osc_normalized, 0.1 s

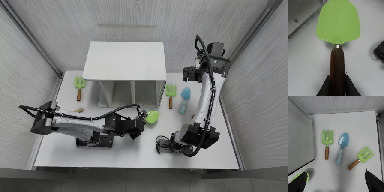R 278 -275 304, 46 1 -89, 0 -100 -1, 92. L 74 -14 88, 35 -41 -84, -69 -72 7, 22. Camera -183 -45 904, 49 2 -87, 7 -100 2

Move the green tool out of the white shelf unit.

[0.000, 0.000, 0.000, 0.000, 0.000, 0.000, -1.00, 0.021, -0.031, -0.025, -0.005, -0.020, -0.047, 1.00]
